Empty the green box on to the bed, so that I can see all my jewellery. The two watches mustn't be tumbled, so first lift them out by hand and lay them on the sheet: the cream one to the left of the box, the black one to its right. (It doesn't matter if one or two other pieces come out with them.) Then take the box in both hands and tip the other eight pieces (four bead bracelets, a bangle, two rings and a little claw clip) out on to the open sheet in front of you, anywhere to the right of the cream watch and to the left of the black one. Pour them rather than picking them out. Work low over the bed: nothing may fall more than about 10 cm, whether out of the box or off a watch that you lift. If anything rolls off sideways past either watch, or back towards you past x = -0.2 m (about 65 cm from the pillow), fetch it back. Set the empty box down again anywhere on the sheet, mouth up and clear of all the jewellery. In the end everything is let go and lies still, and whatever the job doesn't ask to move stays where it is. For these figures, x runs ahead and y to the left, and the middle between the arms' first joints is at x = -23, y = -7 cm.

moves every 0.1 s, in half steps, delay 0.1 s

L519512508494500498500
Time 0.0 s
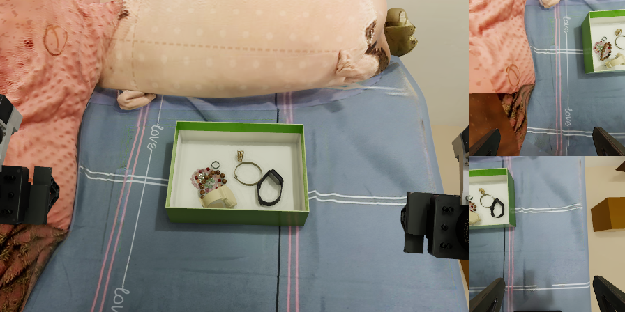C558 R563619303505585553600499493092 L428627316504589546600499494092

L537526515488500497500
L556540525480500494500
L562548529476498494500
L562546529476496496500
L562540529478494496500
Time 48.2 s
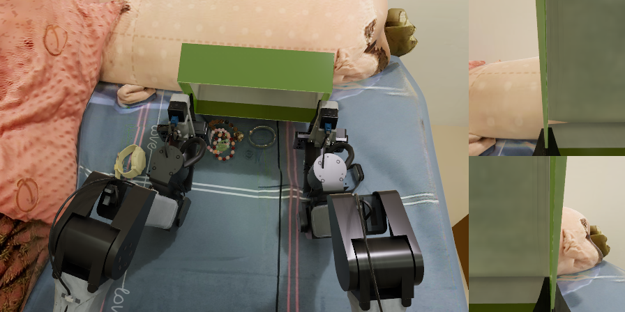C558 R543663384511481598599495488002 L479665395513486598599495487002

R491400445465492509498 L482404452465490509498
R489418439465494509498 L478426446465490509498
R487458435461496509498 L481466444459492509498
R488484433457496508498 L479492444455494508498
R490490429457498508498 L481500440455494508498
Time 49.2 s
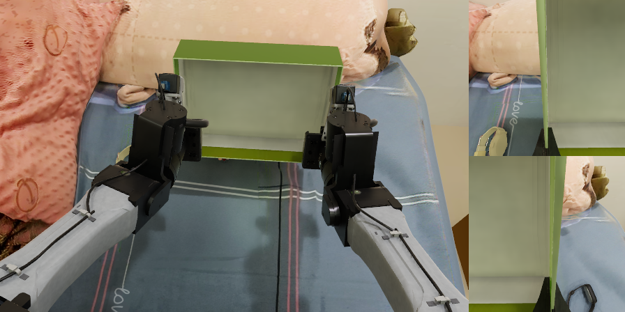C558 R540652358506550586600497494002 L475654365508554584600497493002

R499472422469504505498 L491486435467500505498
R501476420470504503498 L494490433469500505498
R503478438480506502498 L496490451480500504498
R503478438480506502498 L496494451480502504498
R502486430476506502498 L495498441474502504498
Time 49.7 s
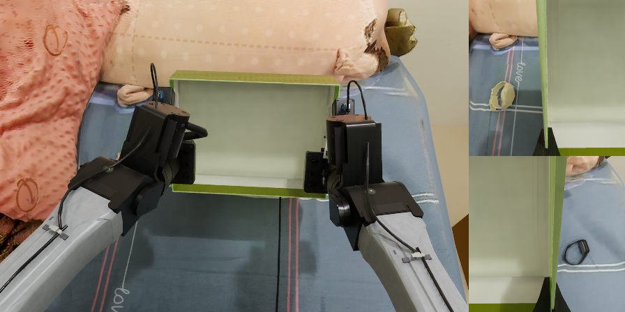C558 R538653343504571570600498496002 L473655348506574567600497495002

R504486434478506502498 L497498446476502504498
R505486436476506502498 L496498448476502504498
R506490430472506502498 L497502440470502503498
R505490444478508502498 L500502454478502504498
R506494446476508502498 L500506458476504504498
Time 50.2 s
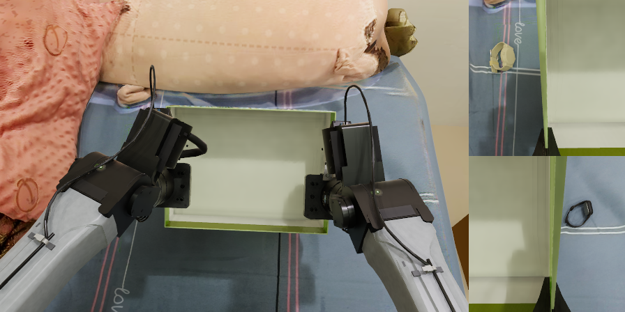C558 R536655328502586550600499497002 L472657332503589546600498496002

R507500438470508501498 L500510450468504503498
R504514426460508503498 L499524440459504505498
R506526426458508500498 L501536440455504504498
R509540435454508500498 L505550446453504504498
R507552442452508500498 L502558454451504504498
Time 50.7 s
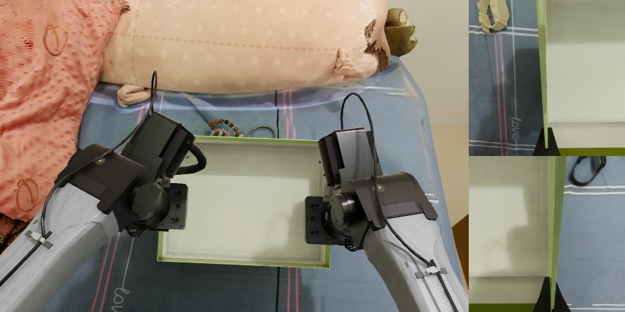C558 R535658313500597526600501497002 L470660317501598521600499497002

R507560460450508500498 L504566472450504504498
R510564475448508500498 L505570486448504502498
R513570485456508500498 L508578497456504500498
R513570487464506499498 L510578499464504499498
R513562487470506497498 L510570499470504499498
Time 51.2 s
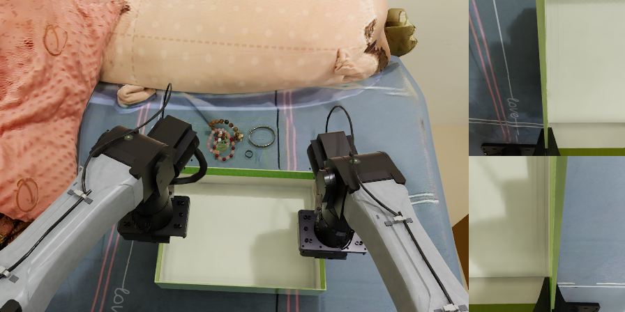C558 R534672309498600496600502497002 L469672312498600491600502497002

R513554485474506496498 L508562497474504498498
R515538487480506496498 L510548497482504498498
R515534489486506495498 L508542497486504497498
R515532489488506495498 L508540495488504497498
R515536485486506495498 L509544493486504499498
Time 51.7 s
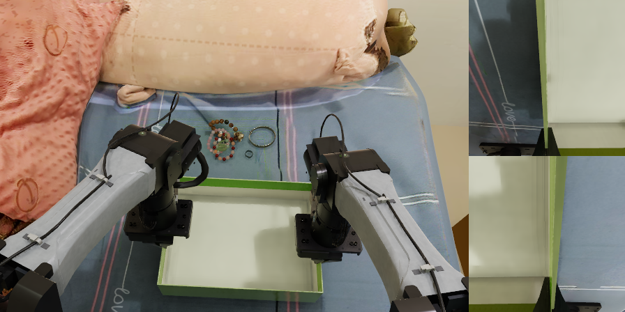C558 R534678310497599489600503497002 L469678313497599485600502497002

R516538479484508495498 L509546487484504499498
R516538477484508495498 L507548485484504499498
R516538475484508495498 L507548483484504499498
R514538475484508495498 L505546482484504499498
R514534475484508495498 L505544482484504499498
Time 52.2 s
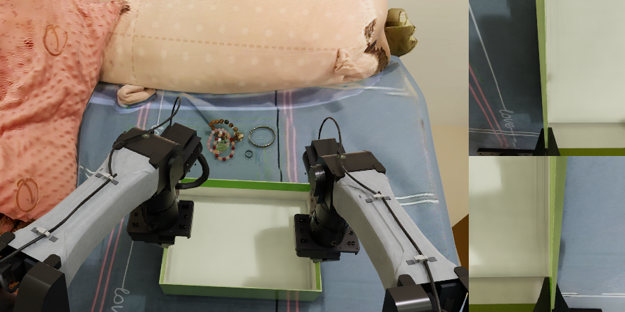C558 R534681310497599488600503497002 L469682313497599484600502497002

R514528475484508495498 L505538482484504499498
R514524473486508495498 L507532483484504499498
R514522475486508495498 L507530483486504499498
R514520475486508495498 L507528485486504497498
R514520475486506495498 L507528485488504497498
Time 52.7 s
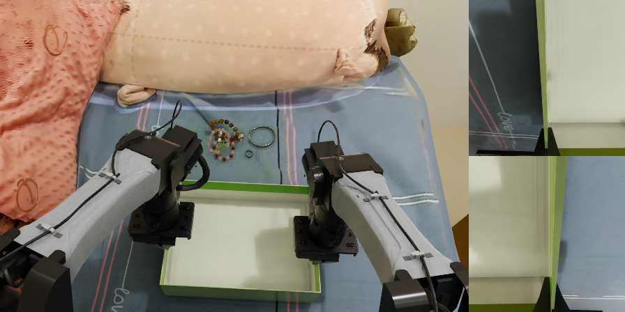C558 R534683310497599488600503497002 L469683313497598483600502497002

R516520475486506495498 L507528485488504497498
R516520475486506495498 L507528483486504497498
R514520477486506495498 L505526482486504499498
R514518477486506495498 L507526485486504499498
R514518477486506495498 L507526485488504497498
R514520477486506495498 L507526487488504497498
R514518477486506495498 L507526485488504497498
R514518477486506495498 L507526485486504497498
R514518477486506495498 L507526485486504497498
R514518477486506495533 L507526485488504497533
R514518477486506495533 L507526487488504497533
R518518477489506493521 L505526486488504499520
R520516478489502491500 L501524490490504501500
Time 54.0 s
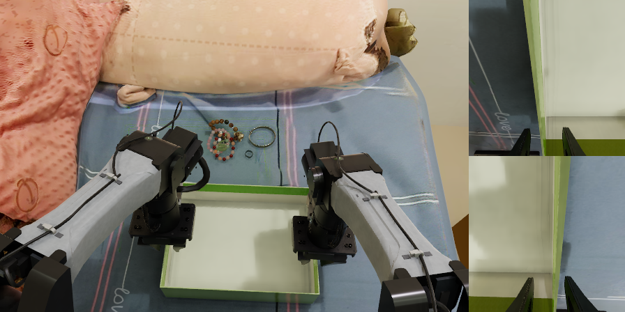C558 R533683310495599486600505495034 L470683312499598482600500497033

R520512482491500491500 L501524492490504501500
R519512484493500491500 L501524492490504501500
R519512484493500491500 L501524492492504501500
R519510484493500491500 L501524492492504501500
R519486486493500491500 L501502494492504501500
R519462488493500491500 L498480496494502501500
R518420496495500492500 L501440506498502498500
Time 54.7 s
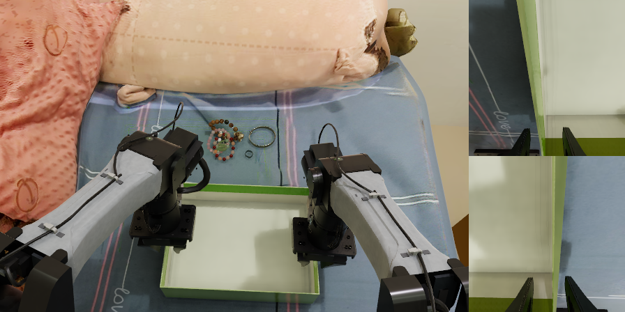C558 R533682307495598482600504494034 L469682310498598478600502497033

R519388514503500492500 L506408521504502494500
R524372520509502493500 L500390526511500493500
R533368517511502493500 L492386525515498491500
R556388505521514492505 L462400519523488490506
R577408496531524491505 L434412519529476490506
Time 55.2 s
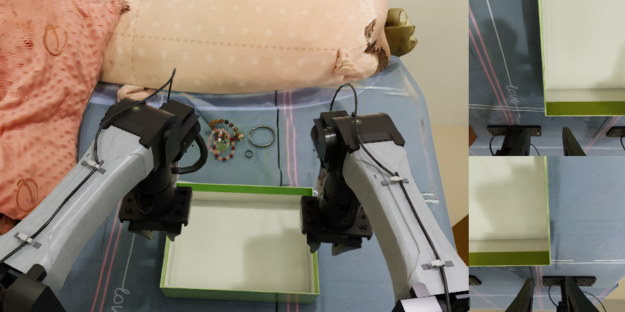C558 R535659310494598483600504491036 L469662312500598482600499498036

R594418480533530489507 L413420511531470491507
R601420472533534489505 L407428504529468492505
R601428464531534489507 L406438498525466494507
R600438462527534488505 L408448496520466496505
R583452465521528488500 L422462495516472497500
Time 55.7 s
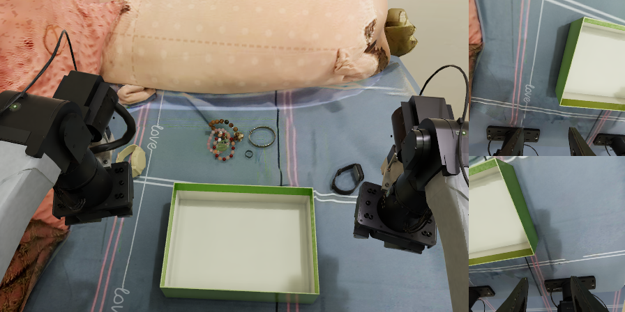C558 R553643307494599509594509468047 L451645315509599507597490520047

R569462470515522489500 L436470497512478497500
R544480478507512491500 L462486497504488498500
R527490484503504492500 L480498500
R517494487501500492500 L494504501
R515494487501500492500 L496504504
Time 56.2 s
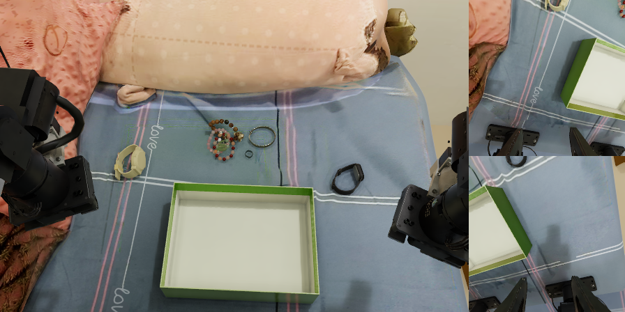C558 R560639305496599516591510459047 L444641314509599513595488529047

R515494487501500492500 L496504504
R515494487501500492500 L494504503
R515494487501500492500 L496504504
R515494487501500490500 L496504504
R515494487501500490500 L496504504
R515496489501500492500 L496504504
R513500491499498492500 L496504504
R513502491497498494500 L498504504
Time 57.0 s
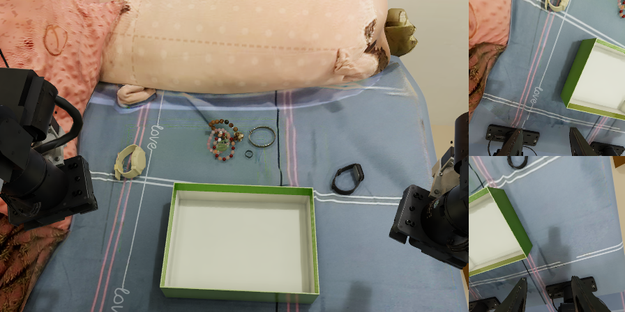C558 R560638305497598518591510459047 L444641314509599513595487529047

R513502489497498494500 L496504504
R513500489497498494500 L498504504
R513502489497500492500 L498504504
R513502491497500492500 L498504502
R513502489497500492500 L498504502
R511502491497500494500 L498504502
R511502491497500494500 L498504502
R511502491497500494500 L498504502
R513502491497500494500 L500504502
R513502491497500492500 L500504502
R511500491499500494500 L500504502
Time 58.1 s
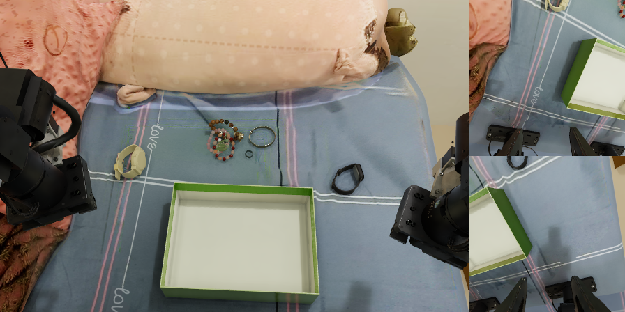C558 R560638304497598518591510459047 L443641314509599513595487529047

R511502491497500494500 L500504502
R511502491497498494500 L500504502
R511500491499498494500 L500504502
R511502491499500494500 L500504502
R511502491497500494500 L500504502
R511502491497500494500
R511502491497500494500
R511500491497500494500
R511500491499500494500
R511500491499500494500
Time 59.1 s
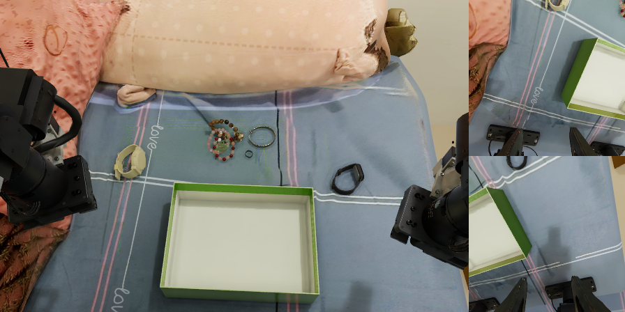C558 R560638304497598518591510459047 L443641314509599512595488529047

done
